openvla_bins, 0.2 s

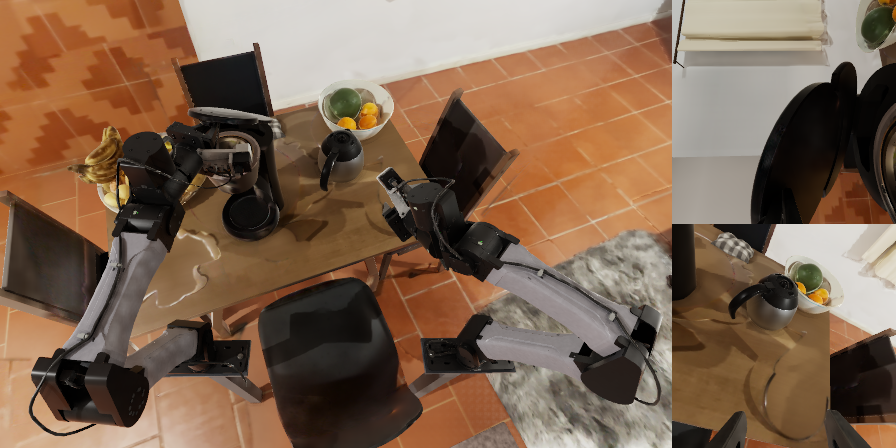R 133 -55 771, -26 -47 84, 78 -62 -10, 52. L -240 -195 706, 29 -79 54, -3 56 83, 0. Camera 885, 2 -53 -85

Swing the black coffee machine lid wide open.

111 130 131 140 127 114 126 133 105 126 118 126 129 0
